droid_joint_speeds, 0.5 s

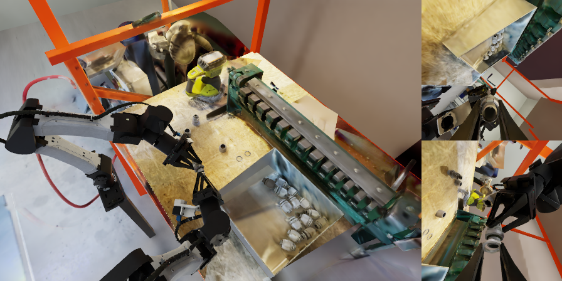R joints 12 84 24 59 -62 -113, 284 -21 205, 29 96 -1, -37 12 92, 25. L joints -20 66 42 -8 33 -108, 289 26 209, 48 -76 -44, 69 2 72, 26. Camera 137 -301 875, 30 47 -83, 85 -52 1

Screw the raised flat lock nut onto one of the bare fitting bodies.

[0.00, 0.00, 0.01, -0.02, -0.02, 1.11, 1.00, -0.02, -0.11, -0.11, 0.02, -0.01, -0.01, 1.00]
